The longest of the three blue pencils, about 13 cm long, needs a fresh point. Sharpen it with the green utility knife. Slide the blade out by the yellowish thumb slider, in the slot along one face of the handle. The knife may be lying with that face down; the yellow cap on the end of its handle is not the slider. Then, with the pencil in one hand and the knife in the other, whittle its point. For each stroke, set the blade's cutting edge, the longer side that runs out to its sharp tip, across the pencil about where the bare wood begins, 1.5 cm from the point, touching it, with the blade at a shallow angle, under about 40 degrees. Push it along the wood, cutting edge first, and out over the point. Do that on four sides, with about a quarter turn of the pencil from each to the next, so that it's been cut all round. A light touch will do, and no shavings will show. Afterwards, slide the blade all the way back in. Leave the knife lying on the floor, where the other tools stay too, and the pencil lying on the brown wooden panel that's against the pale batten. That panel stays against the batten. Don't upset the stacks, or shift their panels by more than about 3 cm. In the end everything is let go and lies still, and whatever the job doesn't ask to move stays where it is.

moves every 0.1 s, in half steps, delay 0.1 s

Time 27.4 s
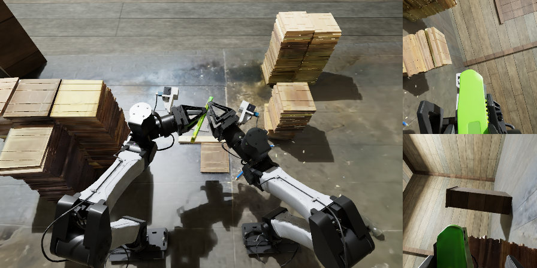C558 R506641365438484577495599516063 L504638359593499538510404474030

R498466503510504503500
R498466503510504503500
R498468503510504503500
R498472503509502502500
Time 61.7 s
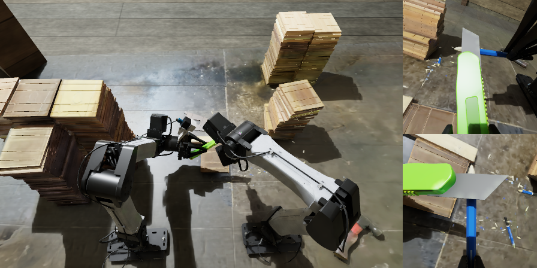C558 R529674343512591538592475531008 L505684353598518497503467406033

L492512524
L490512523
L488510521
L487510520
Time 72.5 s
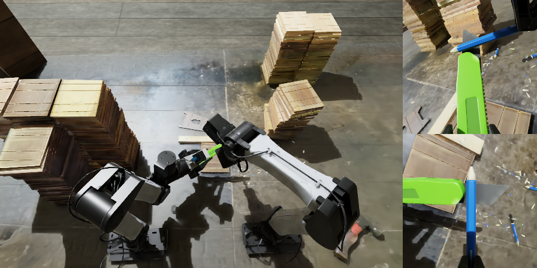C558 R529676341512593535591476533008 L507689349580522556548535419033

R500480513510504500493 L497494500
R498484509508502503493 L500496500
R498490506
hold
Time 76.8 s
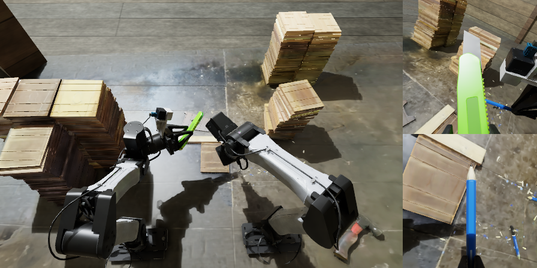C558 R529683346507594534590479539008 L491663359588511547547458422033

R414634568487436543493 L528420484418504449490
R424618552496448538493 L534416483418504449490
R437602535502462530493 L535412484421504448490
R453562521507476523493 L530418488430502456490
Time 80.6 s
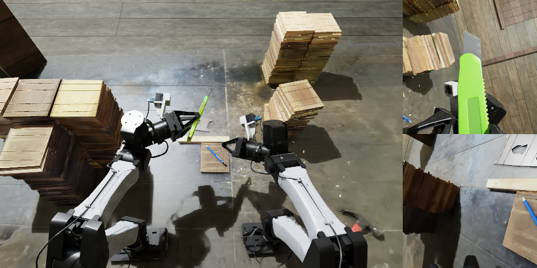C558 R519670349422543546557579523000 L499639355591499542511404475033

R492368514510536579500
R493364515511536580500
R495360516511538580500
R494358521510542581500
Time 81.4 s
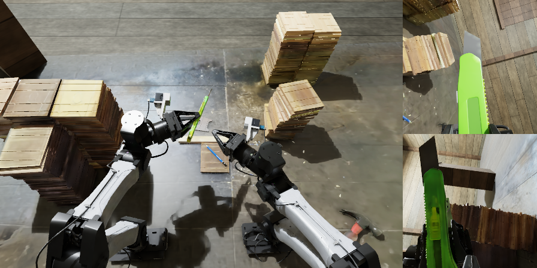C558 R509649349425496567504599510000 L499639355591499542511404475033

R491412534515526530500
R510406523520522526500
R515402514522518524500
R509414507520512520500
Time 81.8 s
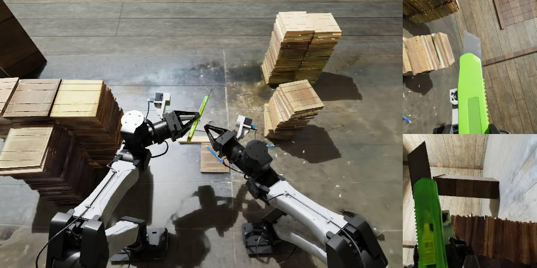C558 R504649354431494572499600507000 L499639355591499542511404475033

R511426506516510518500
R510430503515508517500
R510430503515508517500
R510430500516508515500
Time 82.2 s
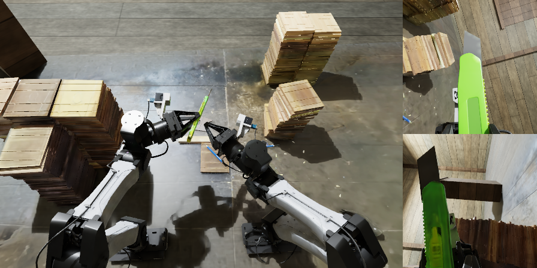C558 R504647354433493574498600508000 L499639355591499542511404475033

R510430500516506515500
R508440499515506514500
R508458499510504510500
R506480499505502507500
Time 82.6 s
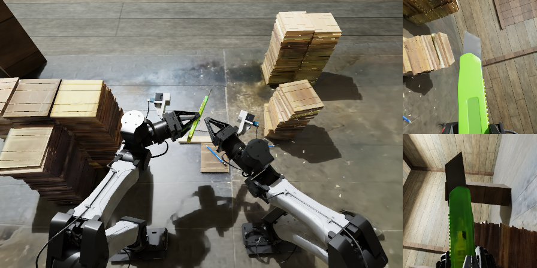C558 R505640355435485575493599514000 L499639355591499542511404475033

R503494500
hold
R500504500
R500506500
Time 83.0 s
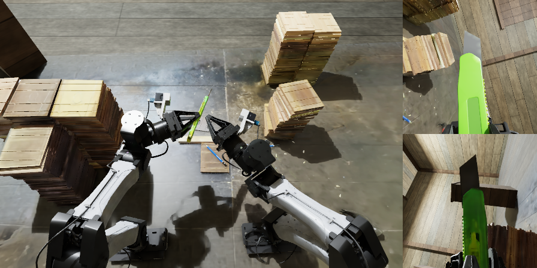C558 R505638355436482575491598516000 L499639355591499542511404475033

R498504499
R498506499
R498506499
R500506500
R500506500
R500506500
R498506499
R498506499
R500506500
R499506502
R499506502
R499506502
R499506502
R499504502
R499504502
R500504500 L511500493500504500490
L521500486500508500490
L529500479500512500490
L534500476500514500490
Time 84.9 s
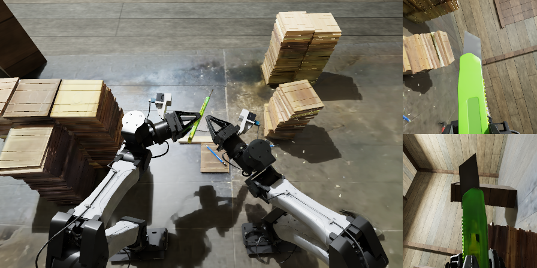C558 R505638355436482575491598516000 L500639354591499540510404475033

L533498475501512498490
L536498470501516498490
L538498464500518500490
R495502496 L540498458500522500490
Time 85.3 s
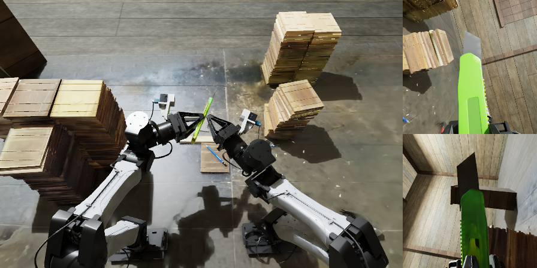C558 R506638356438482576491598516000 L502639354591499541510404475033

R492502484 L538498458500524500490
R489500471500494497500 L534498456500524500490
R483500464500494497500 L532500456500526500490
R475498460500492497500 L529500459499524502490
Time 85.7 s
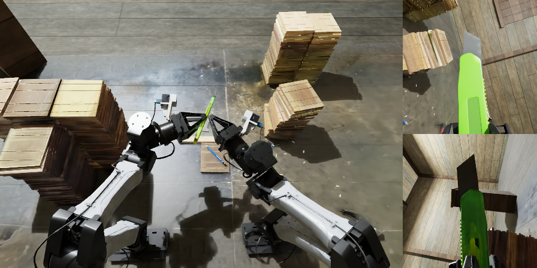C558 R508638354440482578491598516000 L504639354591498541510404474033

R471502462501490496500 L527502463499522502490
R471504462501490496500 L527504463496522502490
R470504461502490497500 L526504464496522502490
R470504461502490497500 L527504463496522502490
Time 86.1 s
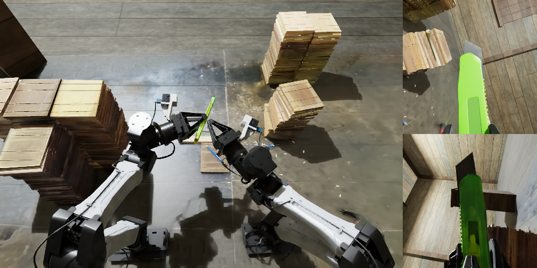C558 R507638351441483579491598515000 L504638354591498541510404473033

R470504461504488495500 L527504463496522502490
R468504463504488495500 L527504463496522502490
R468504460504488495500 L527504463496522502490
R466504459504488495500 L527504463496522502490
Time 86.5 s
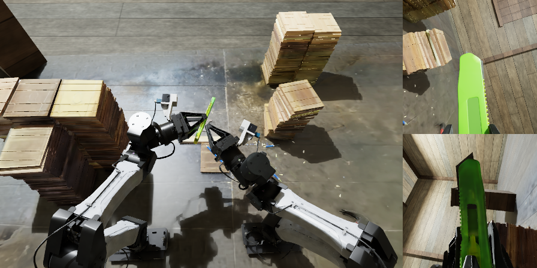C558 R505639347441483579491598515000 L504638354591498541510404473033

R465504457504486495500 L526504464496522502490
R464504459504486495500 L526504464496522502490
R464504459504486495500 L526504464496522502490
R463502456504486495500 L524504466496520502490
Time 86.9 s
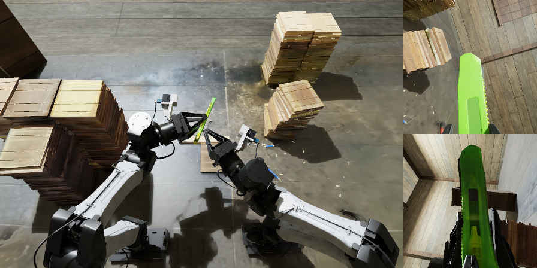C558 R504639343442482580491598515000 L504638353592498540509404473033

R468502463504484495500 L524504466496520502490
R473502466505482497500 L523504467496520502490
R489504469505482497500 L523504467496520502490
R505506468504486495500 L519504472497516500490
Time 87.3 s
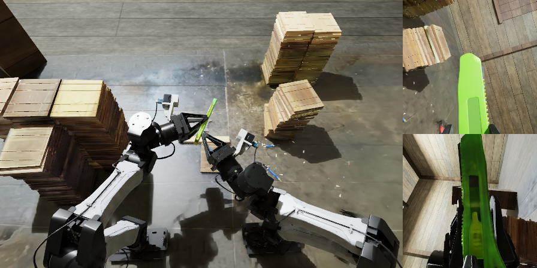C558 R502639340442482579490598516000 L505638352592498538509404473033

R516510467502486494500 L517502475497514500490
R523514470502488491500 L511500483499510502490
R533516480501492493500 L501500496
R541520489499496492500 L491498508
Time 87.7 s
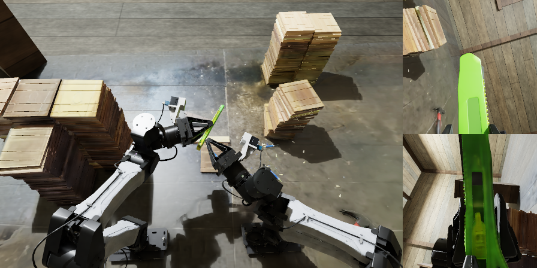C558 R506639335438479575488598517000 L509639347596499528507404474033

R544522499496498492500 L488494516501490498490
R538526504495496491500 L490492515503490500490
R519526502493494492500 L492492514504490498490
R500524497493492492500 L493492512504492498490
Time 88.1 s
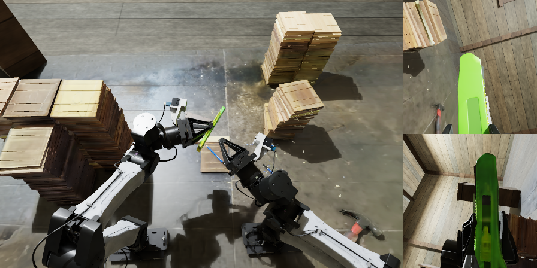C558 R514638335439478576489597520000 L509640346596500527507403475033

R488518493494490495500 L493492509504494498490
R492512494497494498500 L495492506
R495504496 L498492503
R497502498 L500492500
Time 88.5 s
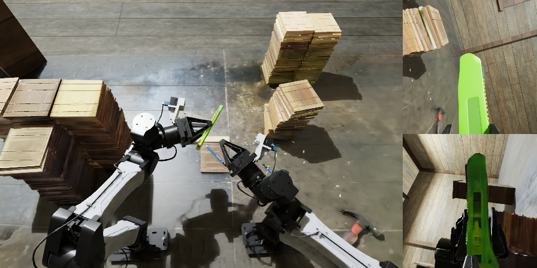C558 R515640335437481576492598517000 L508640348595500530508403475033

L500494500
hold
hold
hold
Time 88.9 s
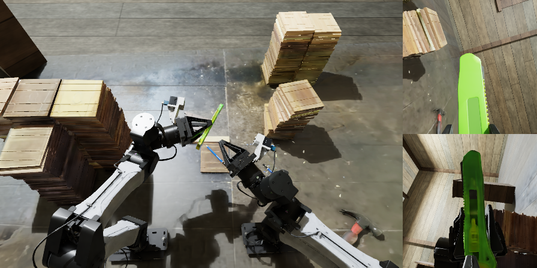C558 R515641335437482575492598517000 L508639348595499530507404473033

hold
hold
R509502515503506490500 L493518509505494509490
R516504528504514478500 L484536518512488517490
R531508552508524458500 L469570529523478533490
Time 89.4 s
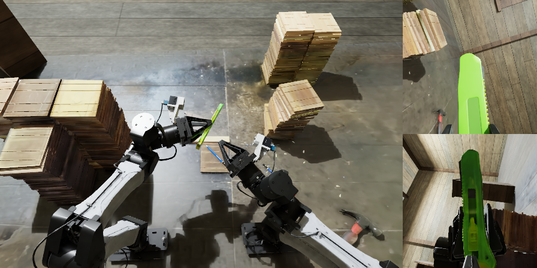C558 R514641335436482575492598517000 L508639348595499530507404472033

R540506569510532442500 L459598534530472543490
R552500576510534432500 L450624532532474556490
R557502573509532426500 L445638528531476565490
R569508571505528422500 L442640518531482570490
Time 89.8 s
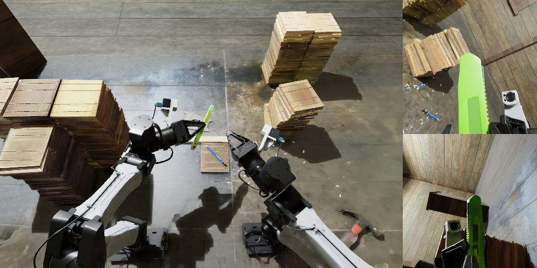C558 R521644345447495584517597516000 L502647353590508542526411461033

R575514569502526420500 L440644509531486575490
R588518566496524418500 L438646495525494578490
R593520563490520419500 L434642487524498580490
R608520557484516419500 L433640475520506582490
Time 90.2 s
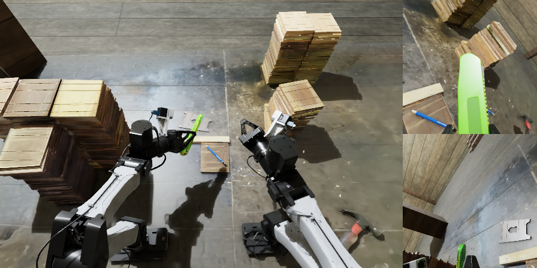C558 R534647357464513592553585508000 L493665357579528554556432453033

R617520551480514418500 L433642465517512582490
R630524538473508421500 L433642455512518583490
R637528529466504423500 L432642447508524580490
R646528515461500429500 L432646437504530579490
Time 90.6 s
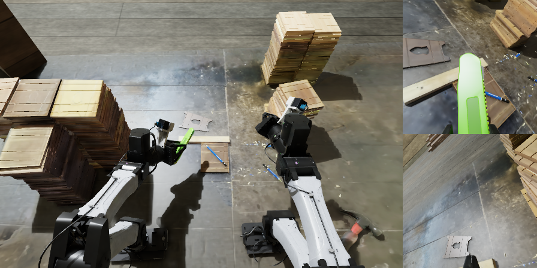C558 R557653368489538592582555487000 L482685354564551557576467444033

R644526504459494432500 L435650431501534577490
R643526492456490443500 L454646439496530558490
R643528482454486451500 L471638449492522539490
R643526472454482461500 L489602466494516521490
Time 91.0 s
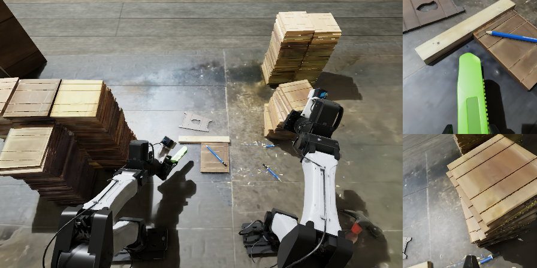C558 R583657369507558581593525474000 L473705347551569551575493435033

R641526466455478470500 L498562483501510511490
R631522478458470482500 L505528497506508505490
R623520492461466492500 L508520496505506504490
R597522532469462504500 L509520489
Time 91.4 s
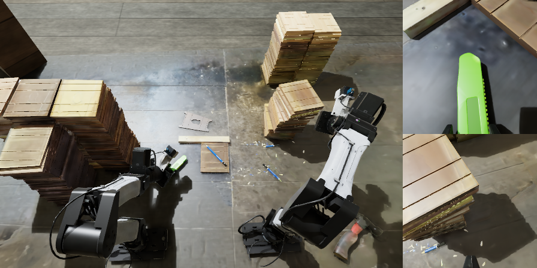C558 R610661366513574566596507474000 L471714345548572550573498432033

R574528561475462513500 L512520481494504501490
R545542589480464520500 L510520477493504499490
R528554603483470522500 L508522476490504500490
R493548596486478517500 L507522475490504500522
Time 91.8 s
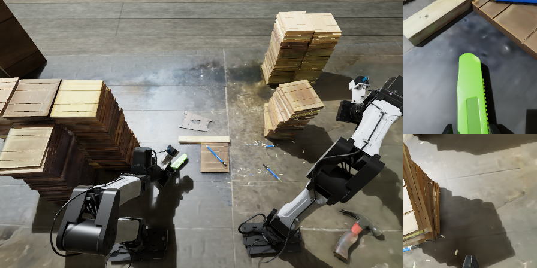C558 R625664376502581558599508485000 L472713346547571552573501432033

R467538588492486514500 L507522475490504500522
R460518558495492509500 L507522475490504500520
R474504540 L506520477490502500500
R494502518 L504504482493502499500
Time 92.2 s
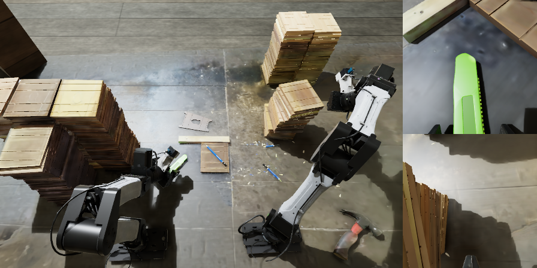C558 R622671393491584554599513496000 L472715345548572550572500431054

R505508507498506503500 L503488490
R507512501496504505500 L497456485
R507512501498504503500 L492424481
R508512499 L486392479
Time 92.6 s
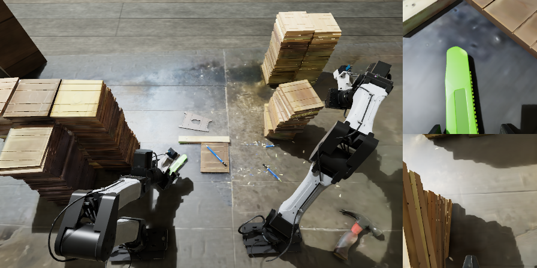C558 R621670394491583555599514496000 L472713343548573549572499431054

R507512501 L481382472
R507512501 L485428468487502500500
R506510499 L493476464482504501500
R506502499 L500512464480504500500
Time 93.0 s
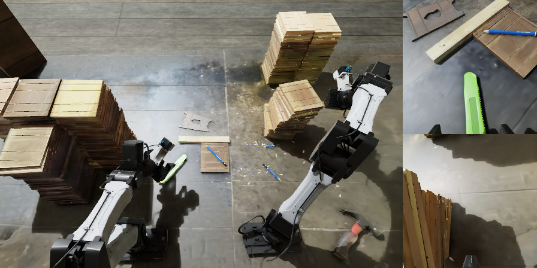C558 R621672394490584554599515495000 L470694344547569554573504432054

R504496498 L500510474486504499500
R503494500 L500498487494502498500
R503494500 L501494493
R503494500 L501492498
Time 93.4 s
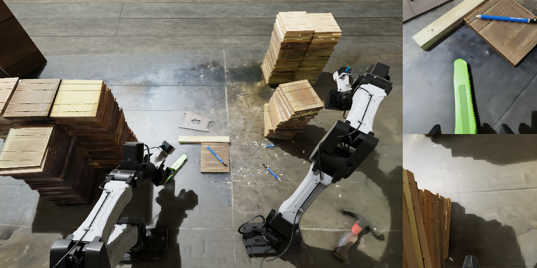C558 R621673394490584553599515495000 L470697340547574548572499431054

R502494501 L502488501
R502496501 L502488504
R500496500 L501490506
L500496503
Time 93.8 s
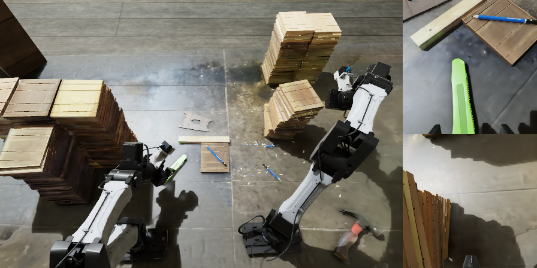C558 R622672394490584554599515495000 L470696339548574548572498431054

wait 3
R484500498
R471500498
R457500497
R450492496
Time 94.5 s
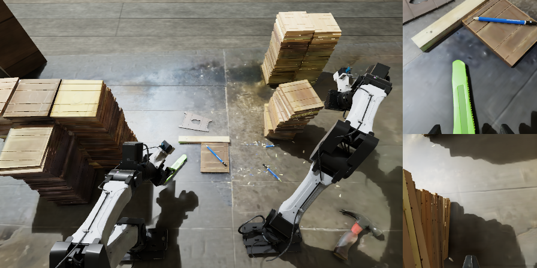C558 R621674394490584553599516494000 L470696339548573548572498431054

R450480499
R458474502505500497500
R462478500
R462484500
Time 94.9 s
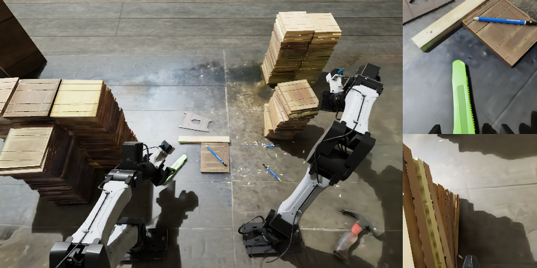C558 R615674394490585552599515494000 L470696339548573548572498431054

R458490498
R457488497
R457490497
R454492497
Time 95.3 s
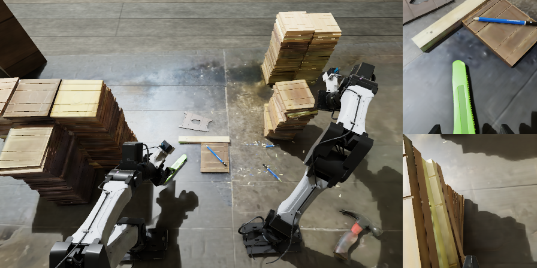C558 R612673394492585553599514493000 L470696339548573548572498431054

R454494497
R455496496
R464496494
R471496495
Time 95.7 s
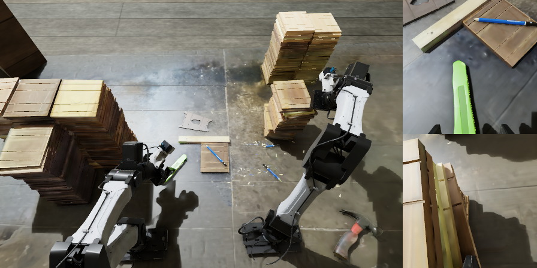C558 R608672394493584553599513493000 L470696340548573548572498431054

R496496492
R519494489
R550488475
R578486465
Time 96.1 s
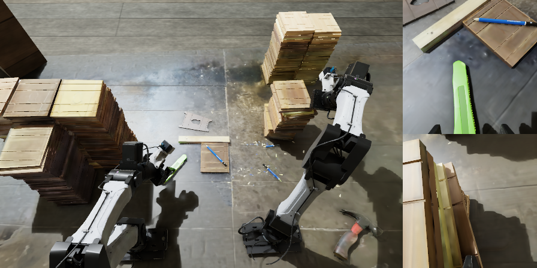C558 R608672393492584553599514492000 L470696340548573548572498431054

R576482445499494502500
R556480432496492505500
R518480441496488505500
R496480456498486506500
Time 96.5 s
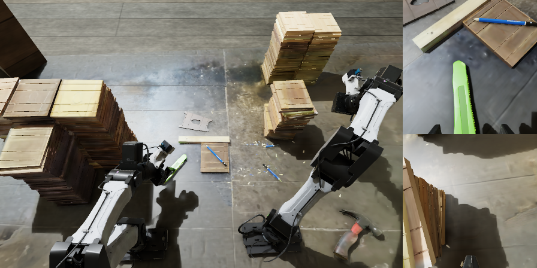C558 R625666385496584554599512488000 L470696340548573548572498431054

R481492475498486506500
R480494487501488506500
R481494495502490504500
R484492498503492502500
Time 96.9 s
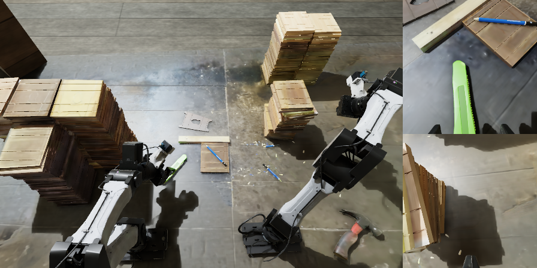C558 R625666381493585552599514491000 L470696340548573548572498431054

R487492497503494502500
R488492499503494502500
R488492499
R491492498
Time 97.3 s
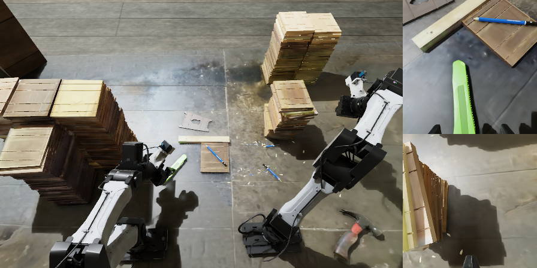C558 R624666381491585553599515493000 L470696339548573548572498431054

R496494499
R498494499
R498494499
R500494497
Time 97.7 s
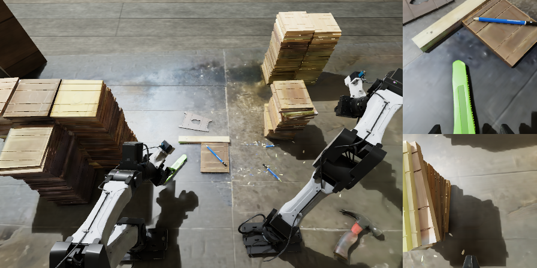C558 R624665381490584553599515495000 L470696339548573548572498431054

R500494497
hold
hold
hold
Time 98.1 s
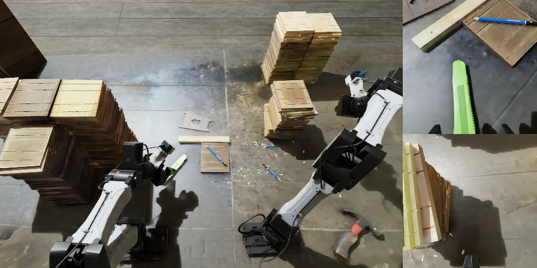C558 R623664381490584554599515495000 L470696339548573548572498431054

hold
hold
hold
hold
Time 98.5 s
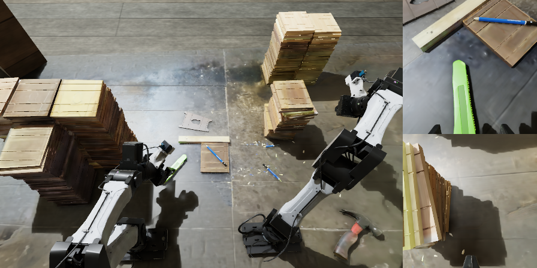C558 R623664381490584554599515495000 L470696339548573548572498431054

hold
hold
hold
hold
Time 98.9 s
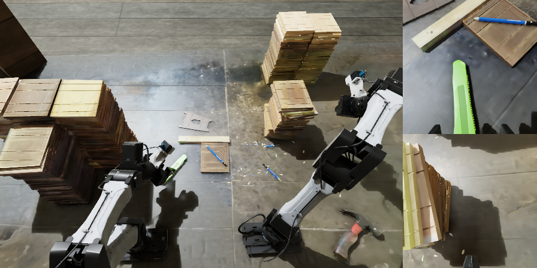C558 R623664381490584554599515495000 L470696339548573548572498431054

hold
hold
hold
hold
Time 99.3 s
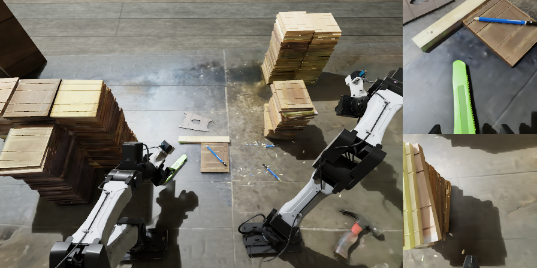C558 R623664381490584554599515495000 L470696339548573548572498431054

done
